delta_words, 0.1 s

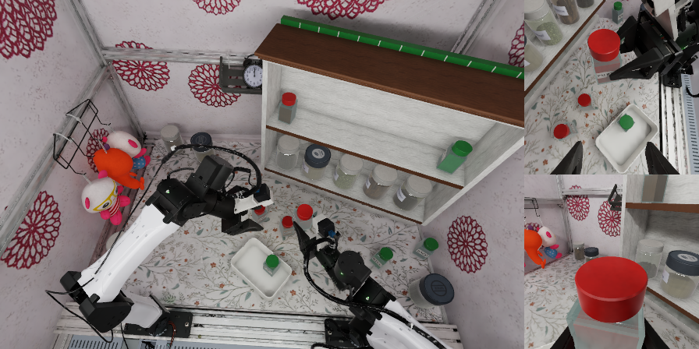R 126 707 327, -49 6 87, 87 0 49, 47. L -4 650 312, 73 68 6, 8 0 -100, 57. Camera 982, 1 82 57, 100 -1 0

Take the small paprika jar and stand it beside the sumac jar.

R right 13 up 21 away 22 tipnear 1 cw 9 tipright 1 close 19 L left 18 down 34 near 7 ccw 3 tipleft 1 open 1
